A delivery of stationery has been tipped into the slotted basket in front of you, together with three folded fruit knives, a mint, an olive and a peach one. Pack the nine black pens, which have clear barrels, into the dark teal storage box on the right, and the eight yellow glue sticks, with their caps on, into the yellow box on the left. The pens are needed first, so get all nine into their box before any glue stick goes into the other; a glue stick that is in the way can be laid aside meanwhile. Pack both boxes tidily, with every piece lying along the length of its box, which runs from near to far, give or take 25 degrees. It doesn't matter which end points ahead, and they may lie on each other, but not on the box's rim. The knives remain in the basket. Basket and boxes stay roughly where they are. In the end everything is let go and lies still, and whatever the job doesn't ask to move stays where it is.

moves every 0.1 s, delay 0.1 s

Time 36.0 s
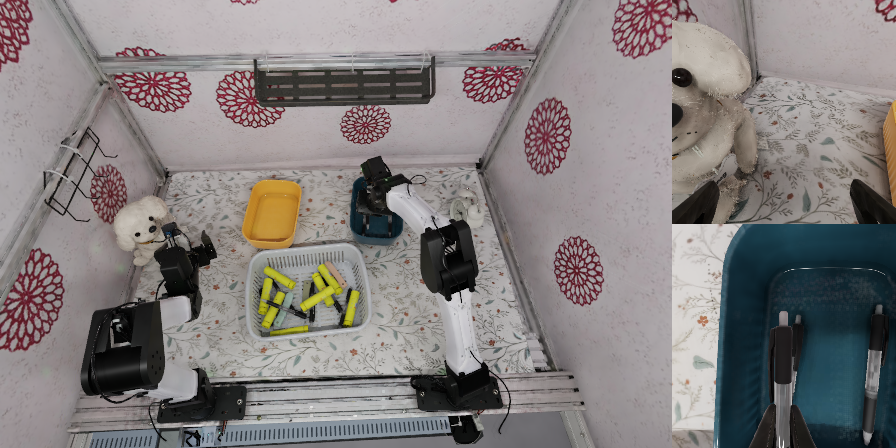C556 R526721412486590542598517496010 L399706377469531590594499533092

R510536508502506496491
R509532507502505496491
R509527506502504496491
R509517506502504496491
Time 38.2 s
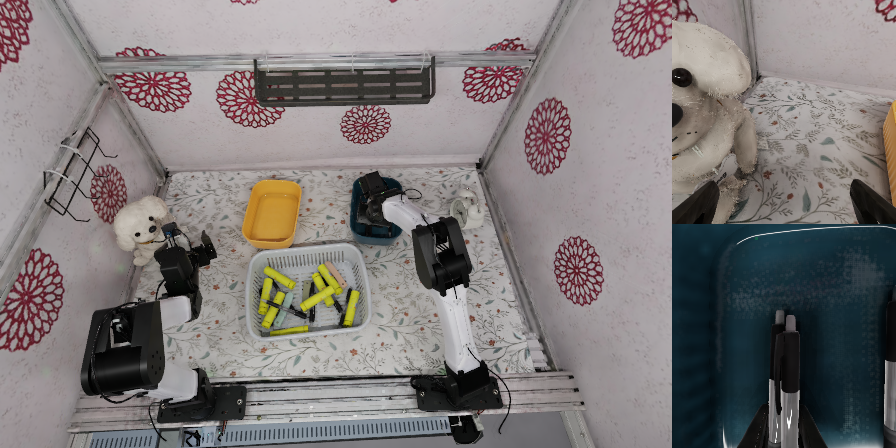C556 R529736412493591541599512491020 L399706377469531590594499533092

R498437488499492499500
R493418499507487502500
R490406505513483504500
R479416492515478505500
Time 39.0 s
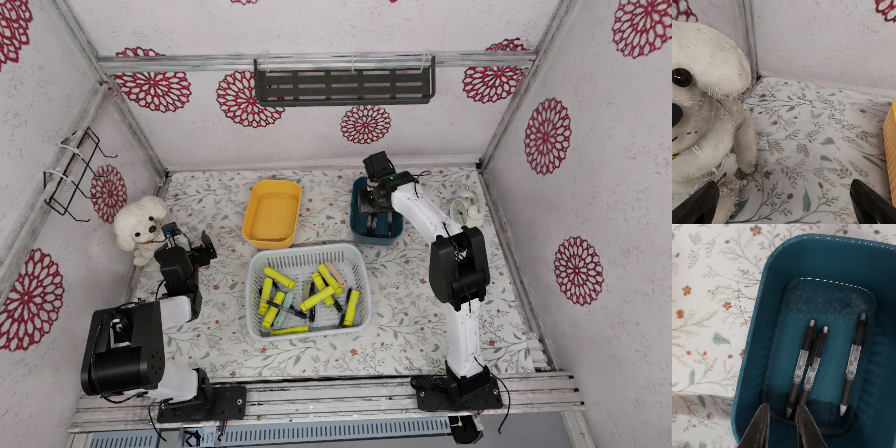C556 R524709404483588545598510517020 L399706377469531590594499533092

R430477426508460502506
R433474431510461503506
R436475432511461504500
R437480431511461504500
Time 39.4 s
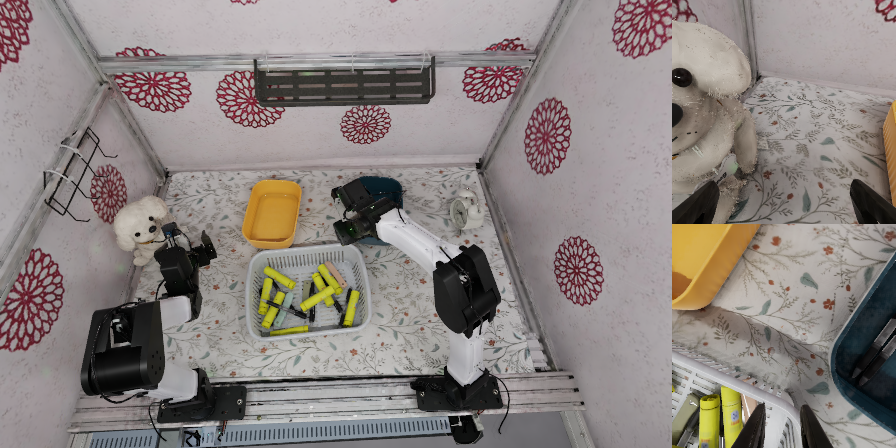C556 R504708379469588537585508552025 L399706377469531590594499533092

R437485429511461505500
R439492428509462504505
R441496427508462504505
R448498433507466504500
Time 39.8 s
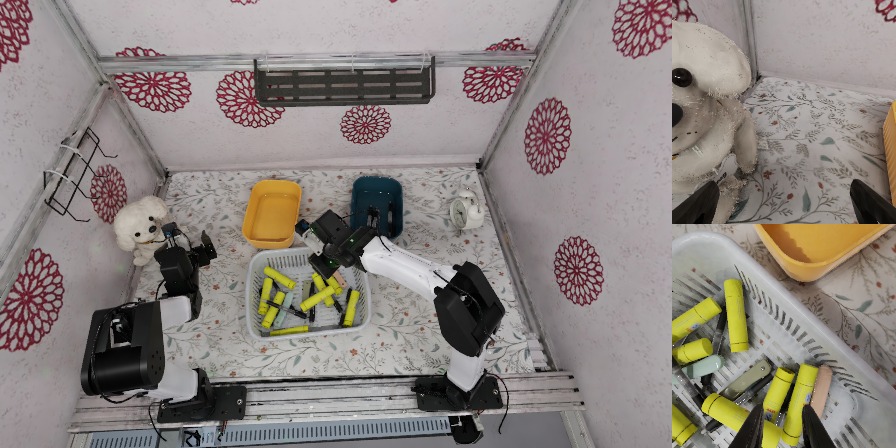C556 R486709357457586528560503580028 L399706377469531590594499533092

R456500438505470504500
R467498452504476504500
R475497462503481504500
R485497475502487503500
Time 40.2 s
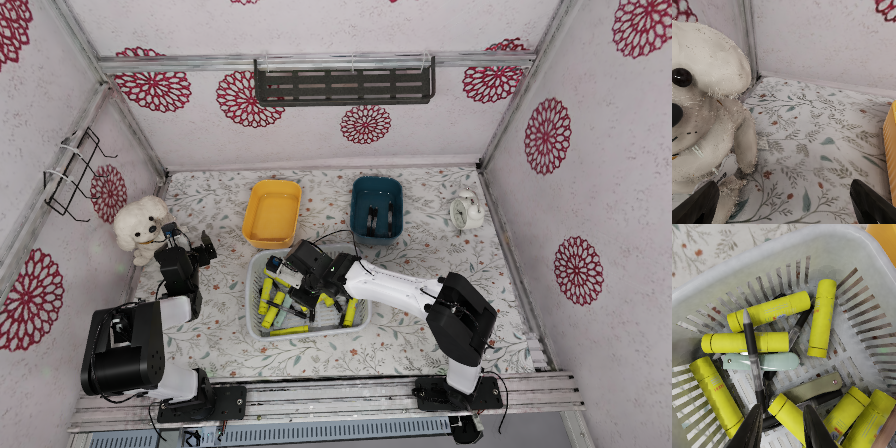C556 R474712339451585519536500593029 L399706377469531590594499533092

R491498482500491503500
R495498487500493502500
R496498489499495502500
R497498489499495502500
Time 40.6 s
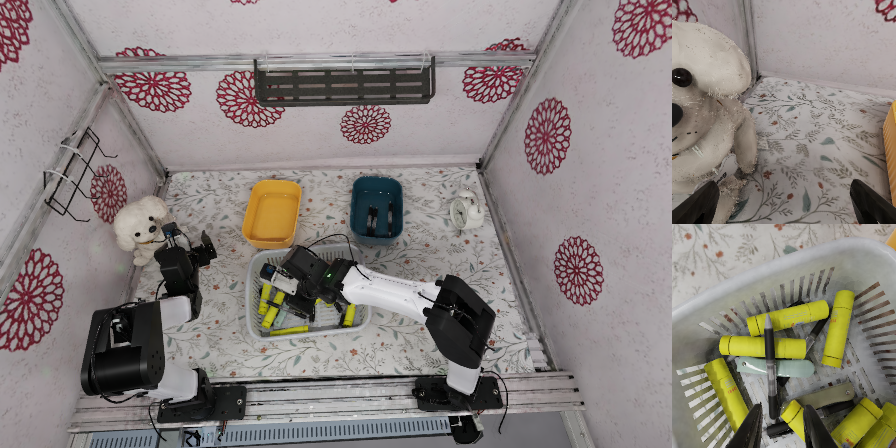C556 R472712336449584518531499595029 L399706377469531590594499533092

R497498489499495502500
R497498489499495502500
R497498489499495502500
R497498490499496502500
R498496494499497502500
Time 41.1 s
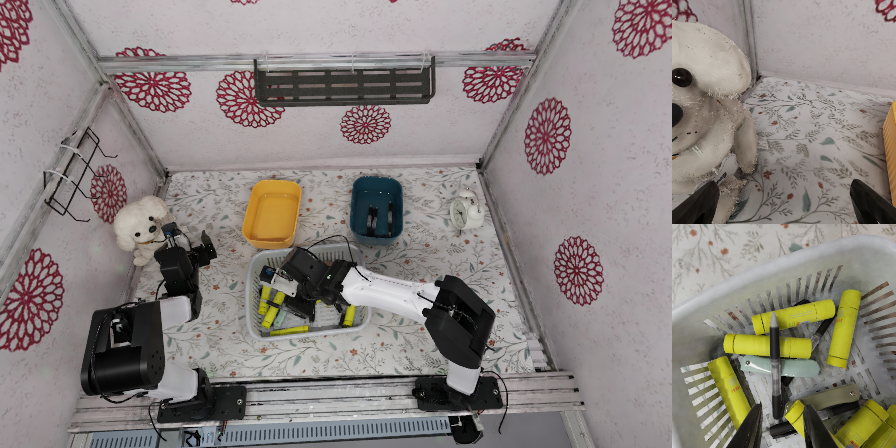C556 R471713335449584516528499596029 L399706377469531590594499533092

R499494497
R499494500
R500494501
R500494501
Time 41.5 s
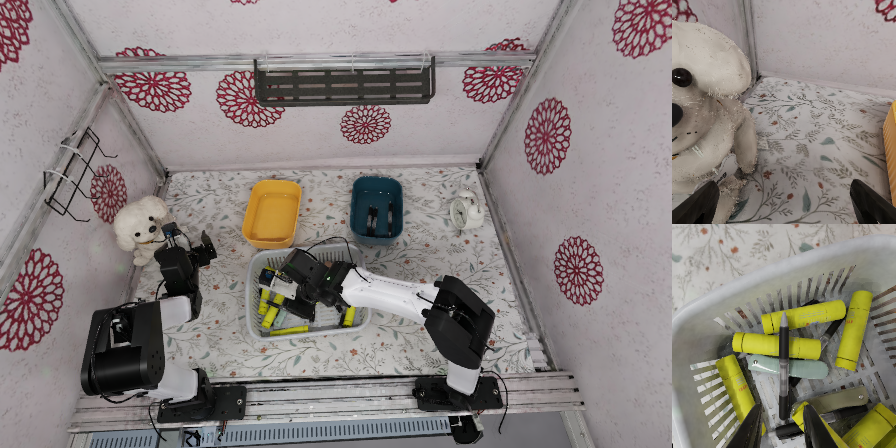C556 R471713333448584513526501597029 L399706377469531590594499533092

R500494501
R500496501
R501498501
hold
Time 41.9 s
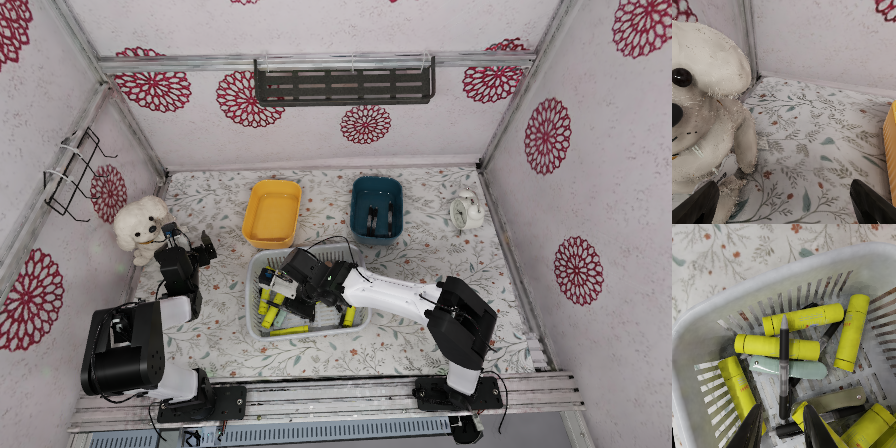C556 R471712333447584514526501597029 L399706377469531590594499533092

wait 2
R493506505502501503500
R486513508503502505500
R486525507502502504500
R489536505500502500500
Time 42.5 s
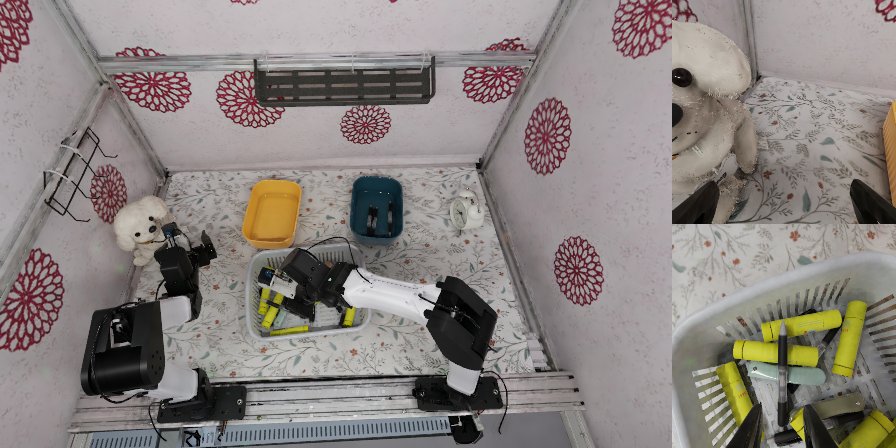C556 R469712334444581515526500597029 L399706377469531590594499533092

R491541503
R492539502499501497500
R491533502499501497500
R490530503
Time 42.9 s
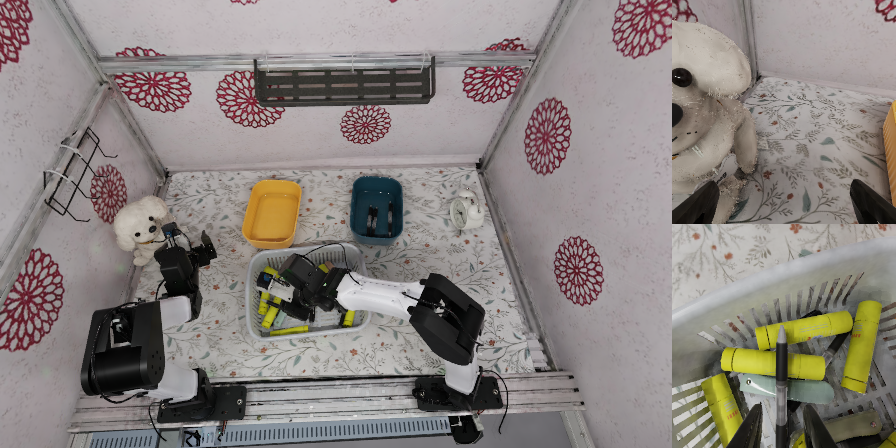C556 R467720335443581515526500597029 L399706377469531590594499533092

R491529503499502497500
R492527503499502497500
R493520503
R494514503
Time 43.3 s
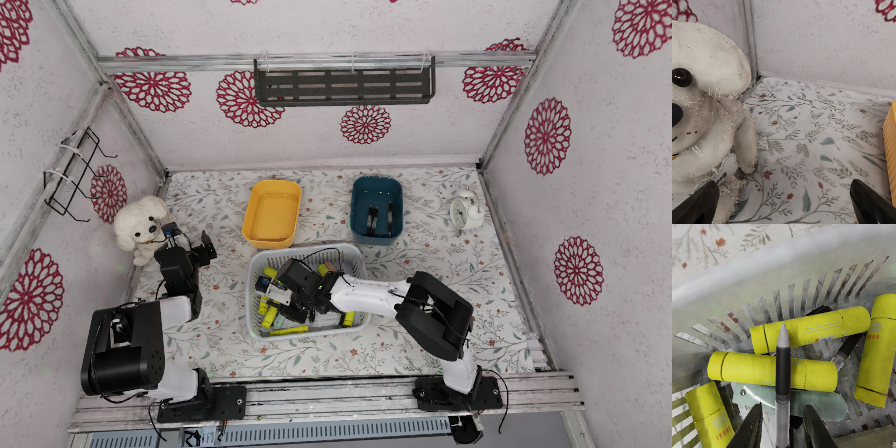C556 R465726335445582514526500597029 L399706377469531590594499533092

R494510503
R495509502
R495510502
R496510502
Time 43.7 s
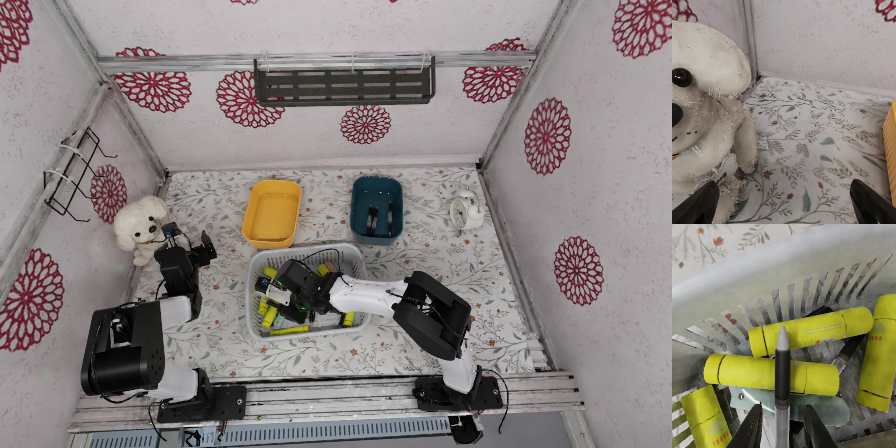C556 R465727335445582515526500597029 L399706377469531590594499533092

R497509502
R499505501
R498500501
R498499501
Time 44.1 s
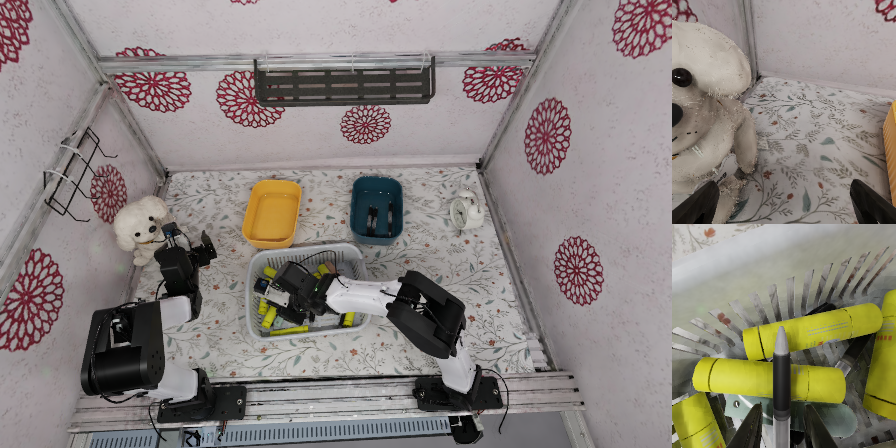C556 R464729335446583515527500596029 L399706377469531590594499533092

hold
hold
R501502499
R501501499
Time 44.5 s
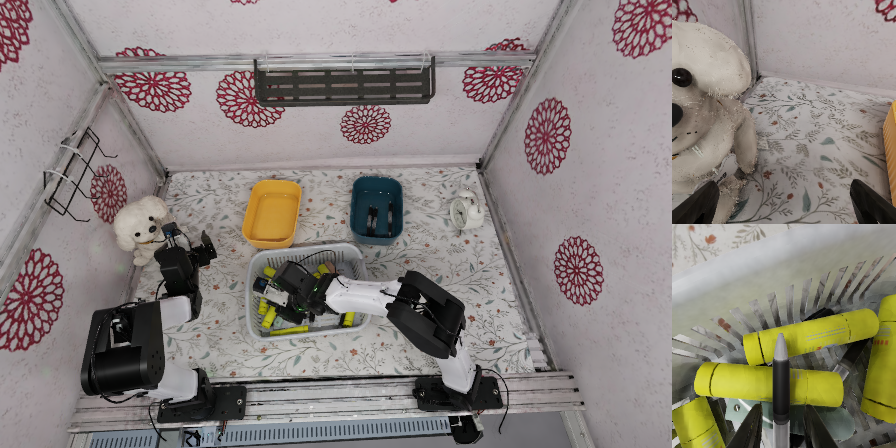C556 R464729335446583515527500596029 L399706377469531590594499533092

R501501499
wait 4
R501501500500500499471
R501501500500500499471
R501501500500500500487
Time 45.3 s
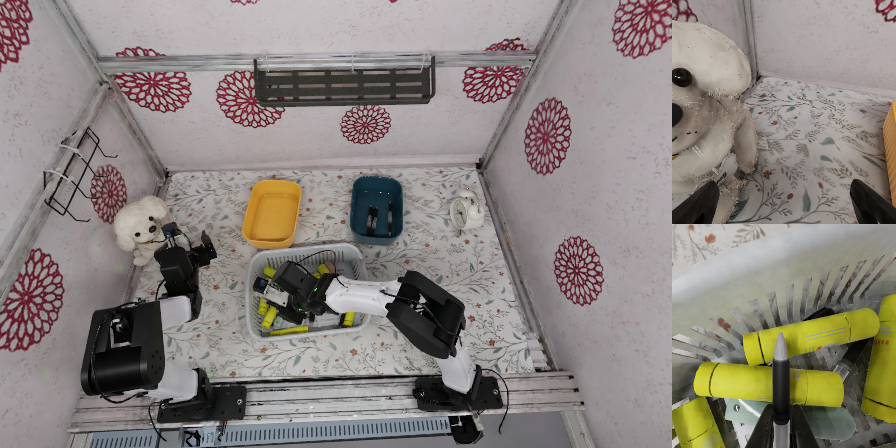C556 R464729335446583515527500596011 L399706377469531590594499533092

R501501499500500500492
R501501499500500500492
R501501500500500500492
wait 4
R509495496497501495492
R517488492495501491492
R519474494495505490492
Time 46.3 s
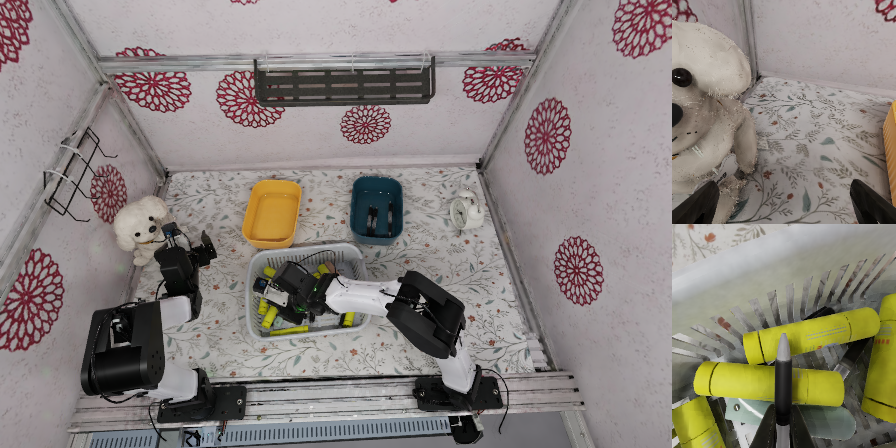C556 R464729335447584515527500596009 L399706377469531590594499533092

R517457497496508492492
R509437503499512497492
R502425508502513501492
R513432520502517502492
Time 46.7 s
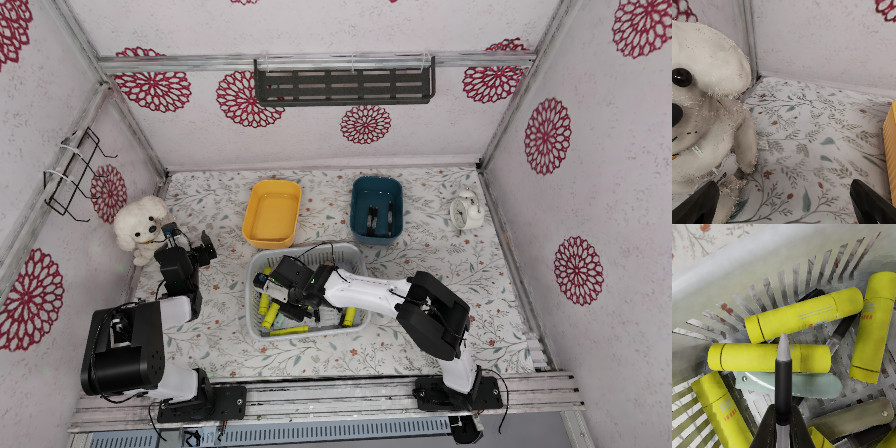C556 R467721335455588515534502594009 L399706377469531590594499533092

R528446530501520500492
R549466543499524496492
R562476557499529494492
R568480564499531494492
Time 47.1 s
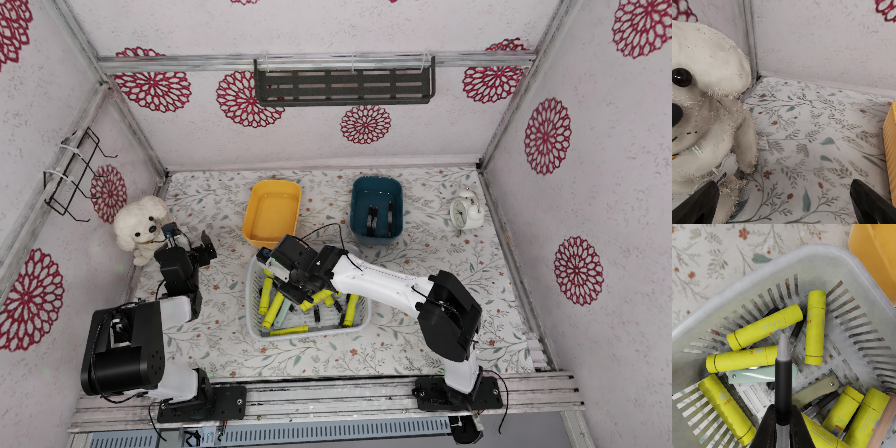C556 R473708344458588524551501586009 L399706377469531590594499533092

R568481563500531495492
R566483561500530496492
R565489560499530495492
R566497559498530494492
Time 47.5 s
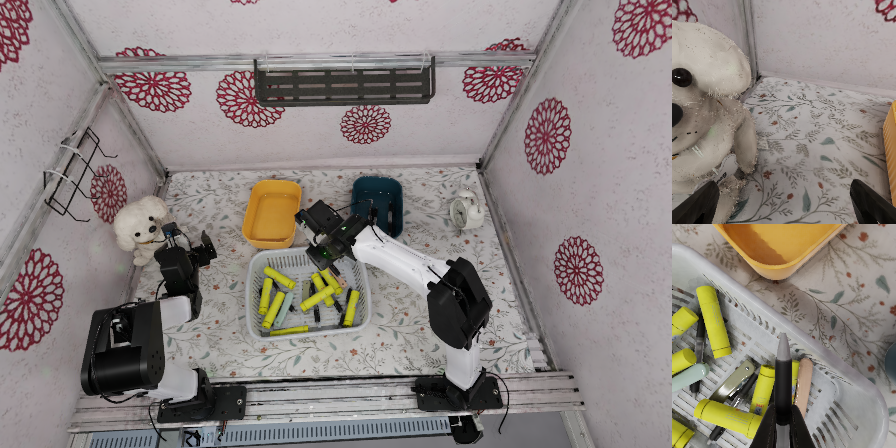C556 R492705366472590534575498566009 L399706377469531590594499533092

R567506558496530492492
R569512553494531491492
R570513551494531490492
R569511550494530491492
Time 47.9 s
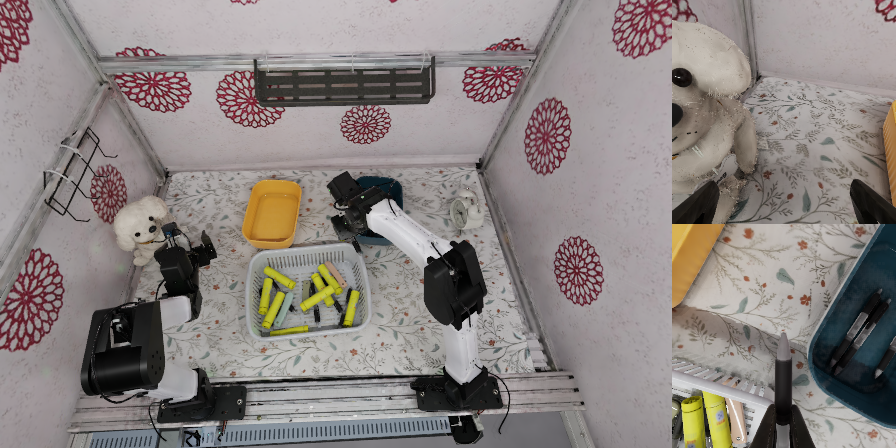C556 R511707387489592538592495539009 L399706377469531590594499533092

R569510550495530491492
R561509554499529494492
R554509555502527496492
R538516543503522497492
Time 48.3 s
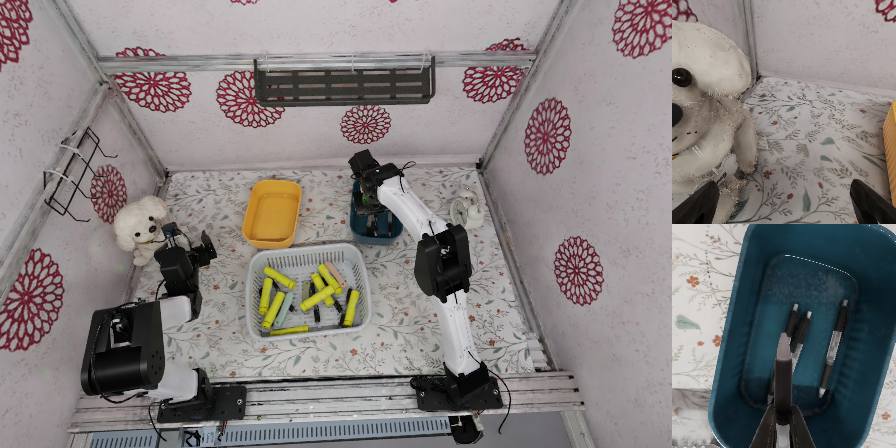C556 R529712408505592538599490510009 L399706377469531590594499533092

R527523531503518497492
R517530515501513497492
R511530510501509498492
R509530505500506498492
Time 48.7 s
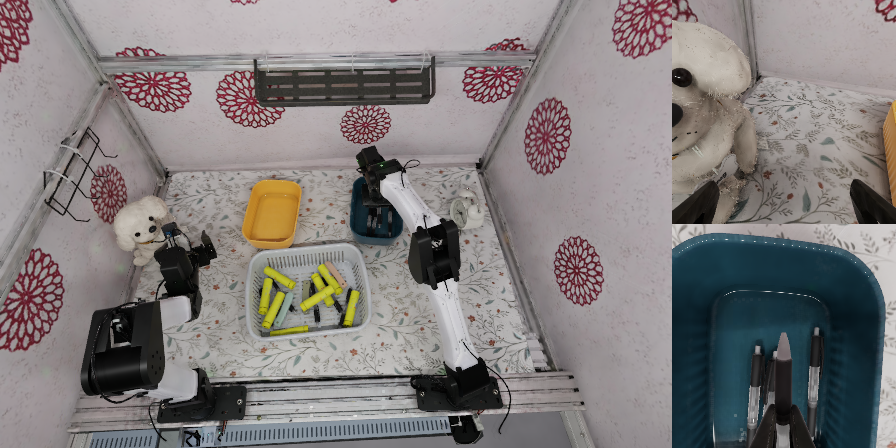C556 R535720418513592538599489494009 L399706377469531590594499533092

R510532500499504498492
R511531498497503497492
R511527497497503497492
R510515500499503498492
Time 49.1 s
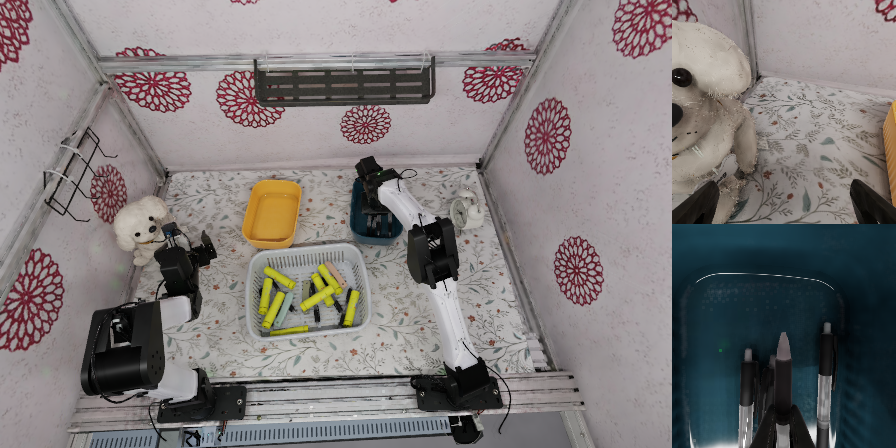C556 R536730417514592535599488492009 L399706377469531590594499533092

R510509500499503498492
R510505500500502498492
R509503501500502498492
R510503500499502497514
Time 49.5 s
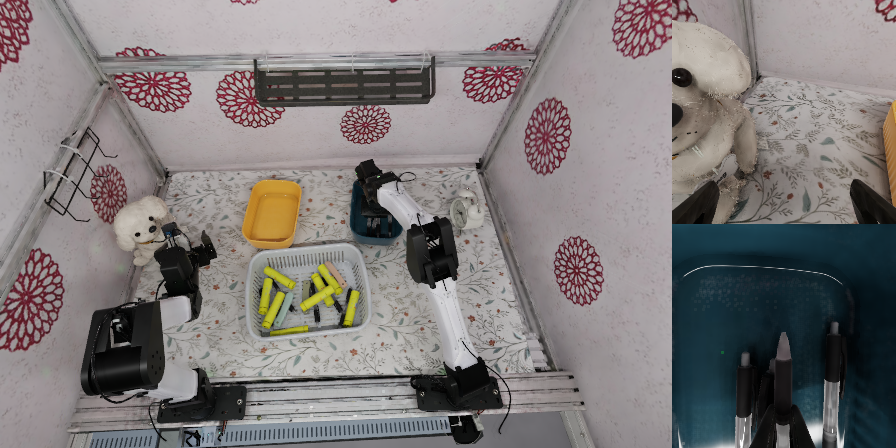C556 R536733417514593535599488492009 L399706377469531590594499533092

R510500500499502497508
R510500500499502498506
R509500500
R508500500
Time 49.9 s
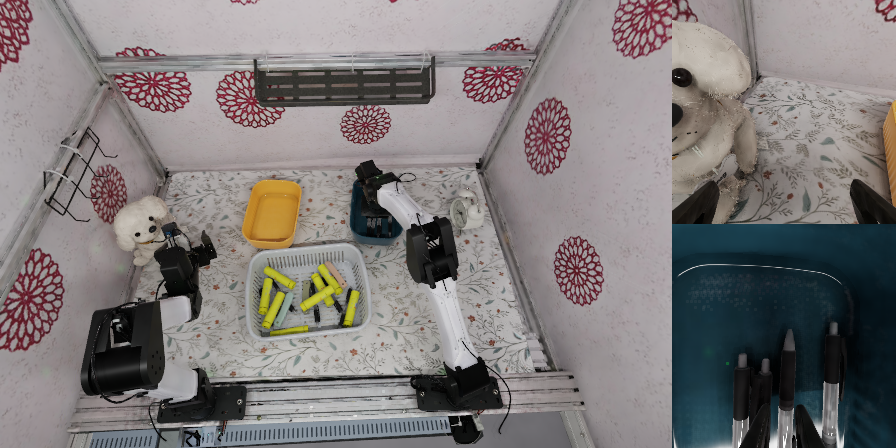C556 R537733417515592535599487491018 L399706377469531590594499533092

R507500500
R504500499
hold
hold
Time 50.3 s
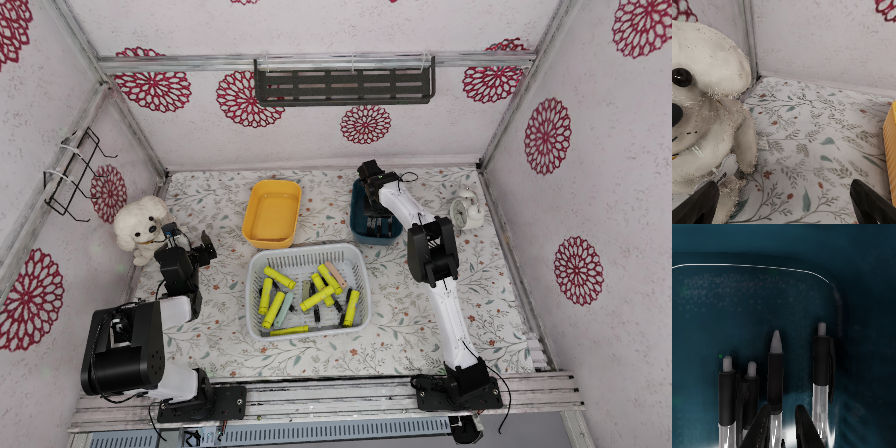C556 R539734417517593534598486490018 L399706377469531590594499533092

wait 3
R502490489496500498500
R505481478491501496500
R500460487496500499500
R493441501504499502500
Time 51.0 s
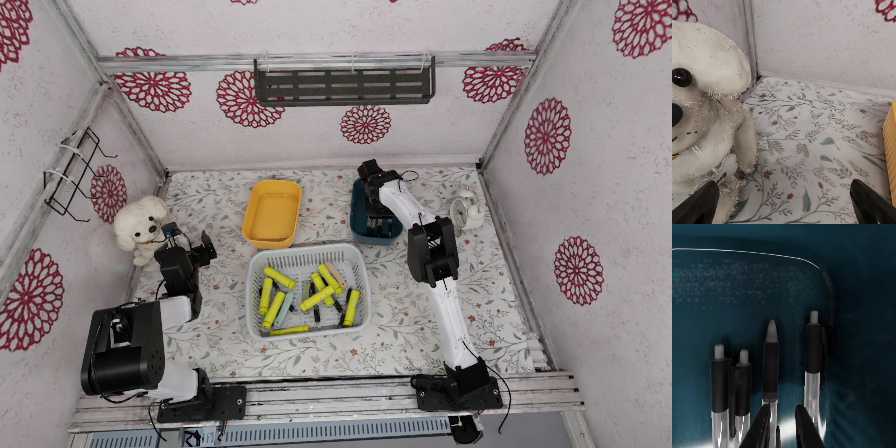C556 R540731415519594530598483490018 L399706377469531590594499533092

R493439496505499503500
R496444483502499503500
R489454472498499503500
R479454471499498505500
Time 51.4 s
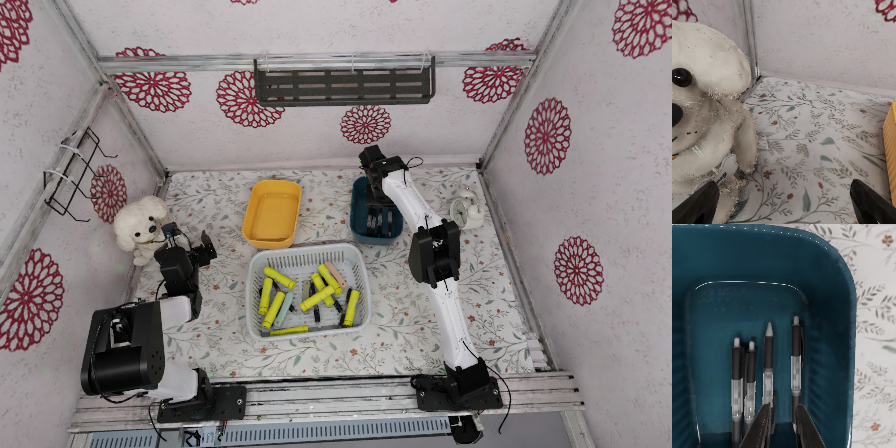C556 R540717415518593533598485489018 L399706377469531590594499533092

R463462461499497506500
R450468449498495507500
R446474433495495507505
R447478425495495508505
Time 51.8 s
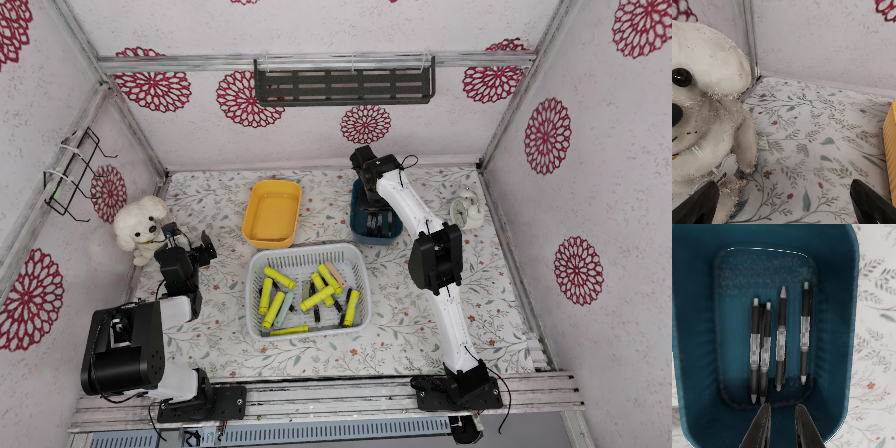C556 R531710403516594529599485493018 L399706377469531590594499533092

R451482423495496508506
R453484425495497508500
R450486430497497509500
R450490429496497510500
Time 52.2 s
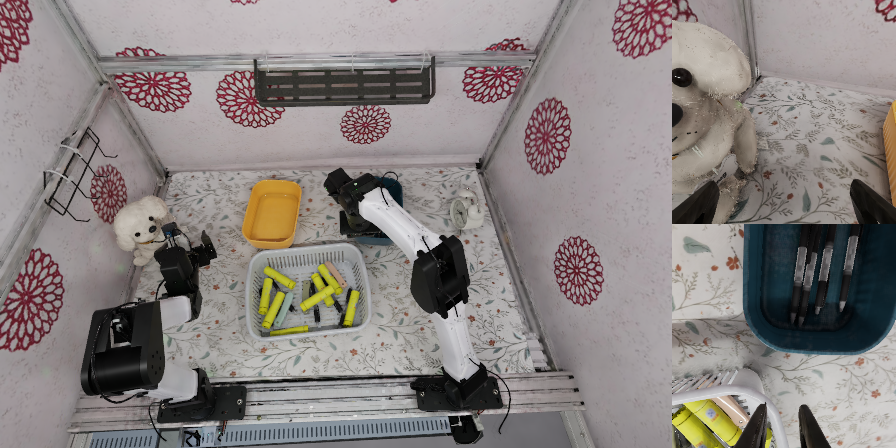C556 R517706378512596523599488500023 L399706377469531590594499533092

R451496427496497509505
R451498428496498510505
R453501428495497509506
R454504429495496509500
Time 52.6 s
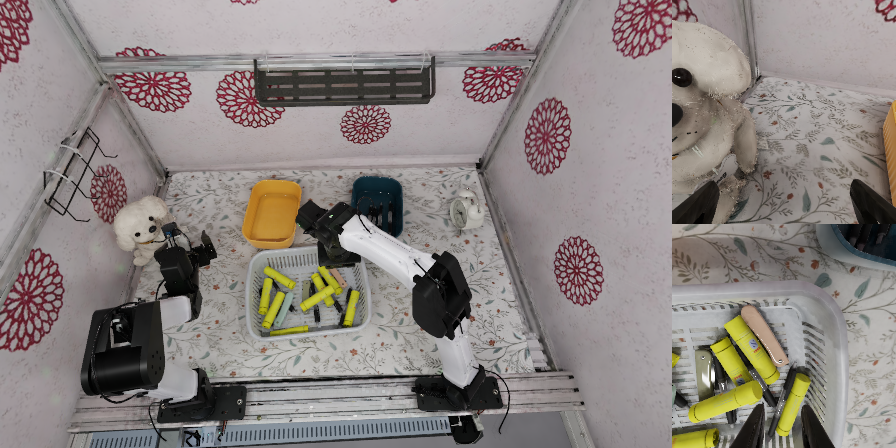C556 R503708355507598519599491507027 L399706377469531590594499533092

R461505436495496507500
R467505443495497506500
R476502457496498506500
R484500467497498505500
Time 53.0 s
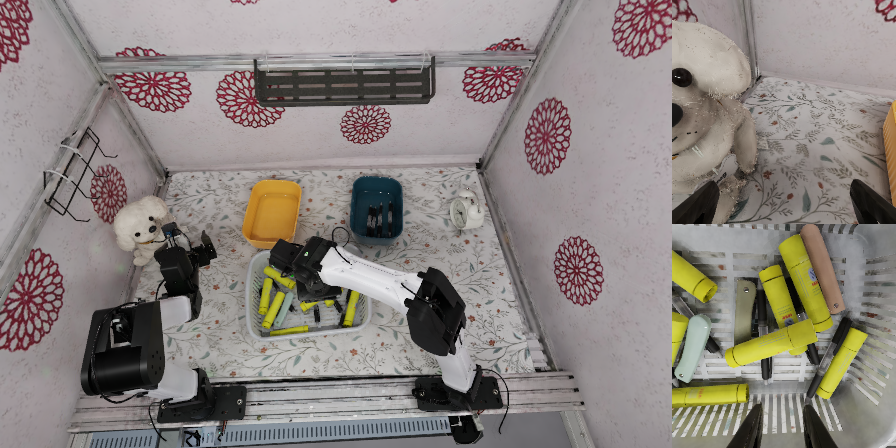C556 R491711336503599515599495514029 L399706377469531590594499533092

R491498478498499504500
R494495485498499504500
R496494489499500504500
R498494491499499503500
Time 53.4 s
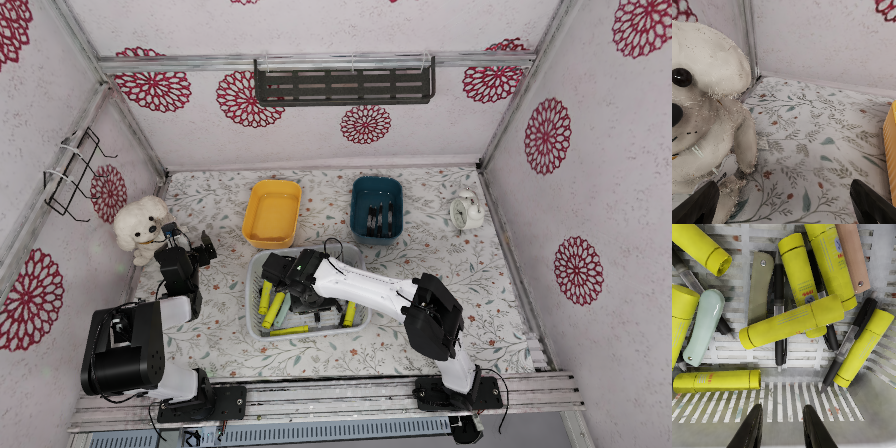C556 R488713331502599514599496515029 L399706377469531590594499533092

R498493491499499503500
R499493491499499503500
R499493491499499503500
R499493492499499503500
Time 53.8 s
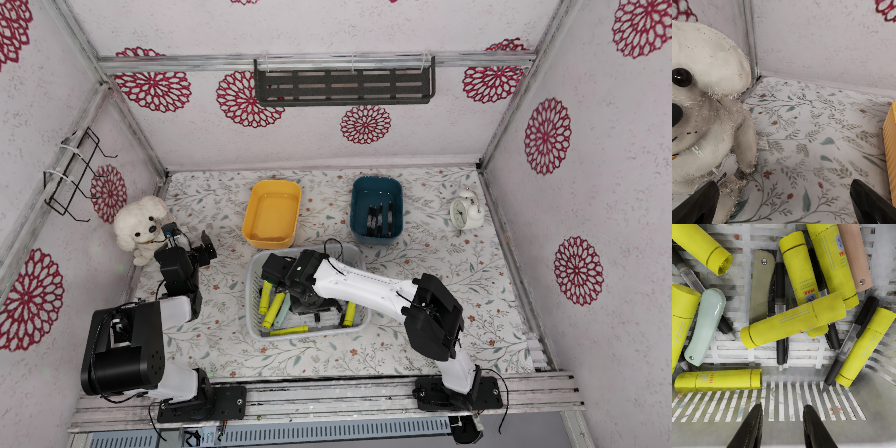C556 R488713330501599514599497515029 L399706377469531590594499533092

R499494495
R499497498
hold
R500502500
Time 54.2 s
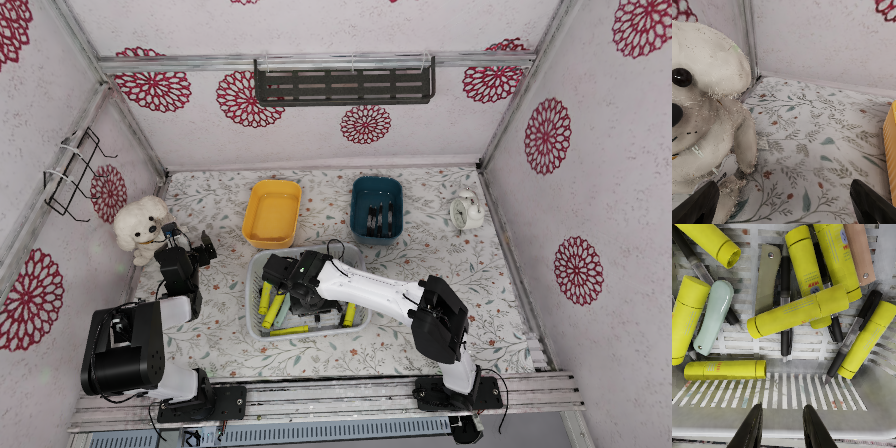C556 R488711328499599513599499515029 L399706377469531590594499533092

R501502500
hold
hold
hold
hold
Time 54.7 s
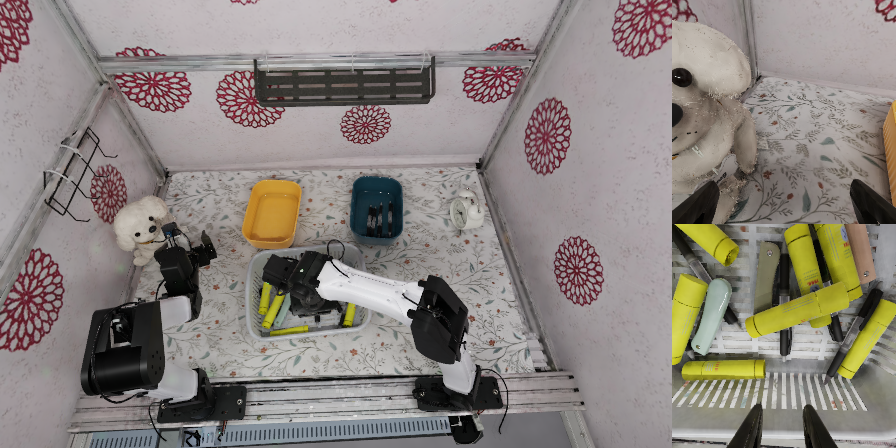C556 R488711328499599513599499515029 L399706377469531590594499533092

R494510504501500502500
R489519507501499505500
R493532506500500503500
R496540506499500501500
R498539505
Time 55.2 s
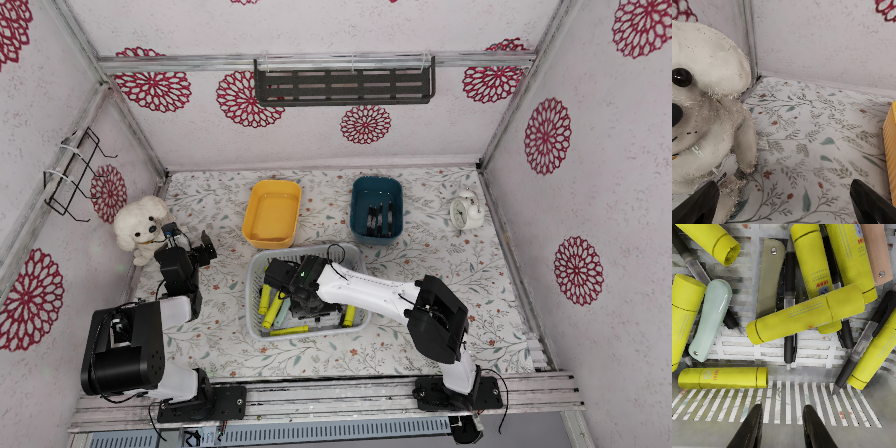C556 R487717328497599513599501515029 L399706377469531590594499533092

R498539505499500499500
R498535506
R498531507
R499529507
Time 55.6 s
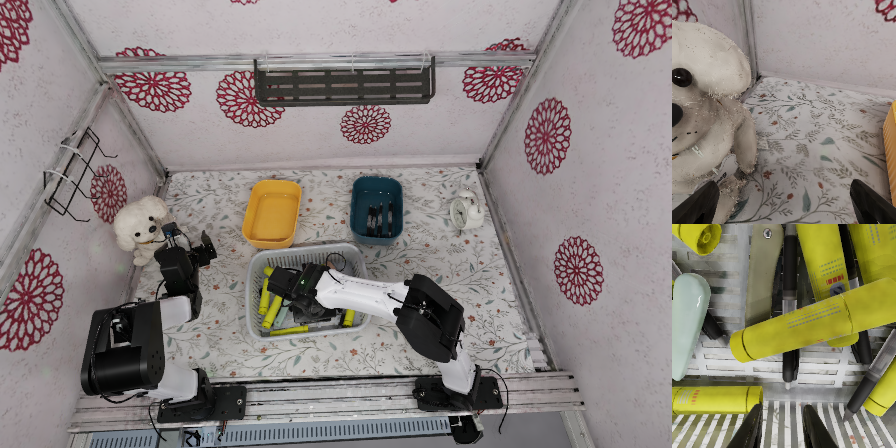C556 R487726328497599512599501515029 L399706377469531590594499533092

R501528506499500498500
R503527505498500497500
R505526505498500496500
R506521504498500497500
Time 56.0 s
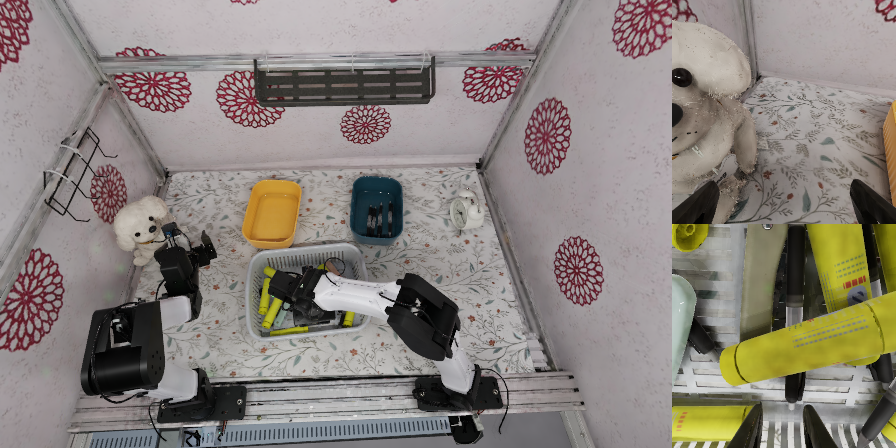C556 R487731329497599512599501515029 L399706377469531590594499533092

R506517504498500497500
R505513503499499497500
R504512503499499497500
R505512503499499497500
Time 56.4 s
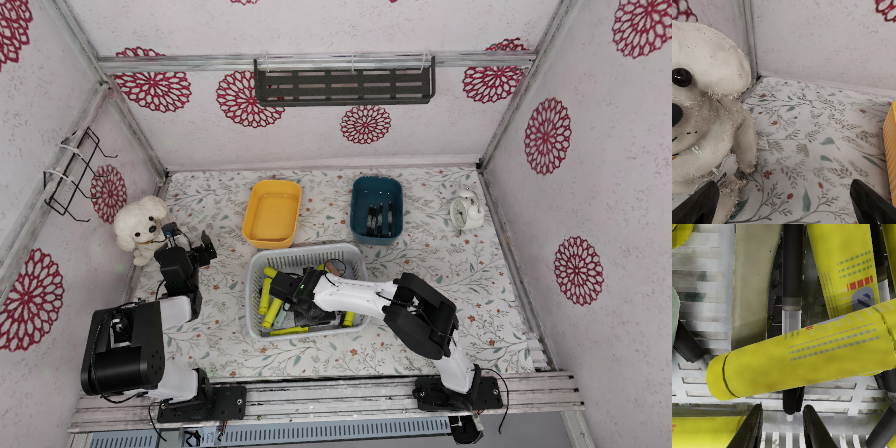C556 R487733329497599512599501515029 L399706377469531590594499533092

R505512503498499497500
R505510502499500497500
R504506502
R501502500
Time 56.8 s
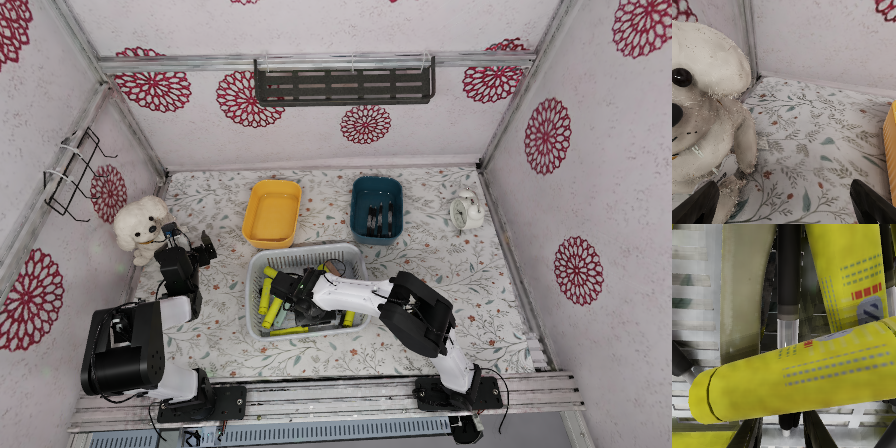C556 R488736330499599511599499515029 L399706377469531590594499533092

hold
hold
R500500500500500500471
R500500500500500500471
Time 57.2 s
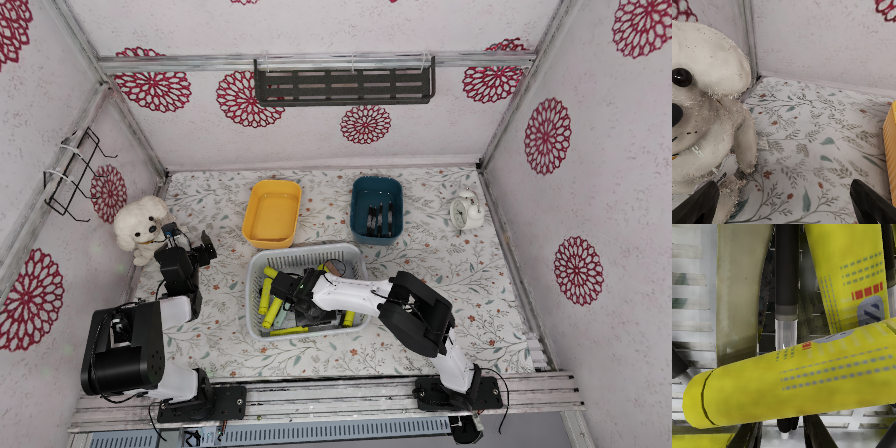C556 R488736330499599511599499515022 L399706377469531590594499533092

R500500500500500500486
R500500500500500500486
R500500500500500500486
hold
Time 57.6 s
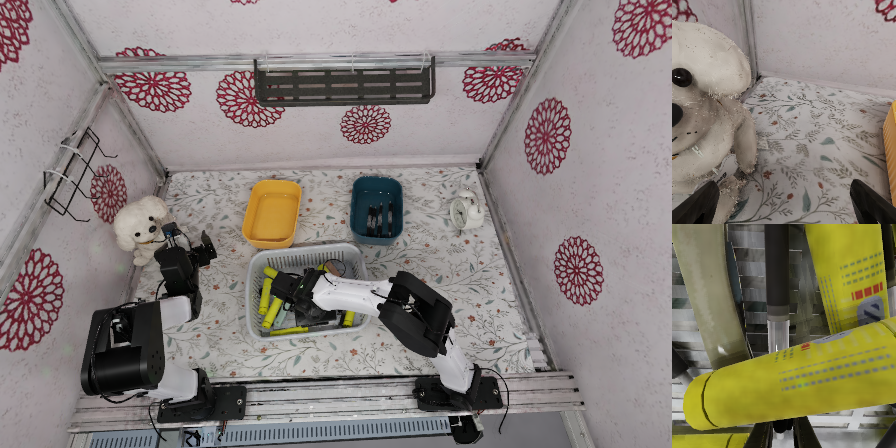C556 R488736330499599511599499515015 L399706377469531590594499533092

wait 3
R504491493490499497490
R509482485480499495490
R508478483477499495490
R509478482478499495490
R507481483480499496490
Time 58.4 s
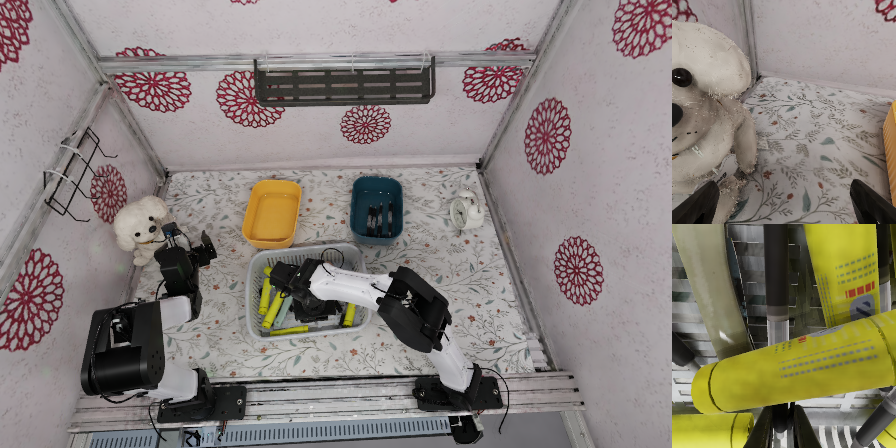C556 R488732329502600498599499516015 L399706377469531590594499533092

R505482485482500496490
R506482487484500496490
R509480488485500495490
R505474491489500497490
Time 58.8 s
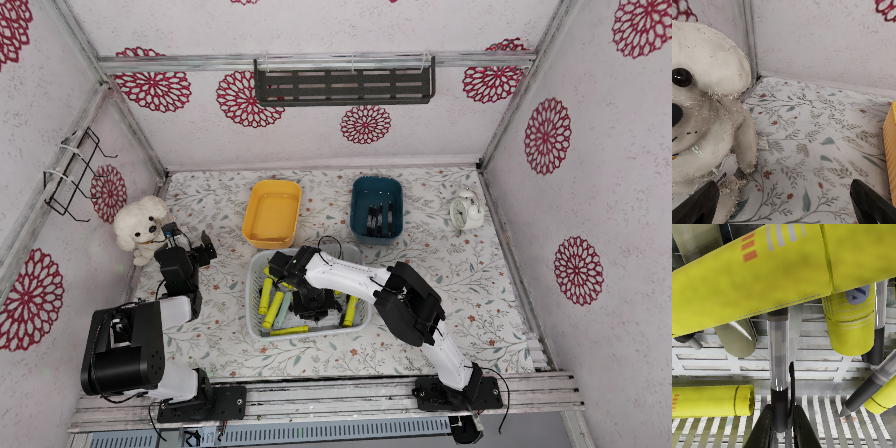C556 R489728327505599484599497516015 L399706377469531590594499533092

R501467495492500500490
R498458497497500504490
R498451497500500507490
R500448496502500509490
